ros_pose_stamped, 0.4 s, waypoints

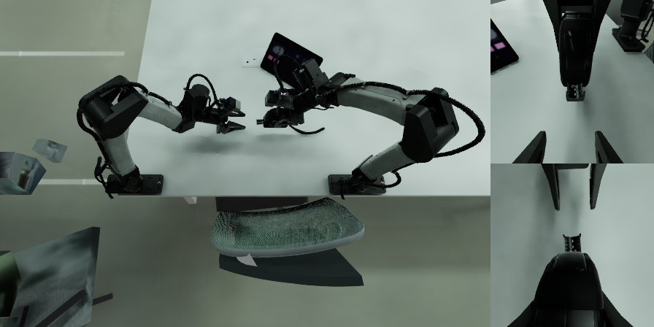R 216 -111 116, -2 63 -78, 100 -1 -3, 43. L 221 13 83, 0 -94 -34, -100 -1 1, 48. Camera -205 2 856, 32 0 -95, 0 -100 0
right_pose: {position: {x: 0.2160, y: -0.1113, z: 0.1164}, orientation: {x: -0.672, y: -0.662, z: -0.227, w: 0.243}}
right_gripper: {position: 0.0434}
left_pose: {position: {x: 0.2210, y: 0.0133, z: 0.0825}, orientation: {x: 0.581, y: -0.576, z: 0.406, w: 0.407}}
left_gripper: {position: 0.0479}

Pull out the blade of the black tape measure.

right_pose: {position: {x: 0.2190, y: -0.1097, z: 0.1171}, orientation: {x: -0.670, y: -0.661, z: -0.233, w: 0.243}}
right_gripper: {position: 0.0000}
left_pose: {position: {x: 0.2204, y: 0.0136, z: 0.0822}, orientation: {x: 0.583, y: -0.571, z: 0.406, w: 0.411}}
left_gripper: {position: 0.0472}
